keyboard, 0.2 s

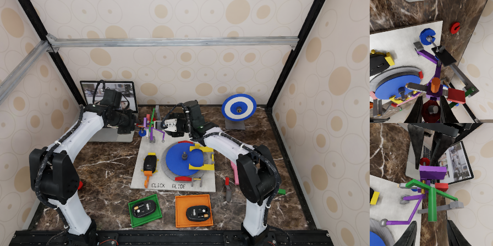R -87 667 562, -76 45 48, 4 -69 72, 42. L -215 691 569, 44 80 40, 3 -46 89, 23. Camera 879, 0 76 65, 100 0 0

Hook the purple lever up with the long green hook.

L> x2
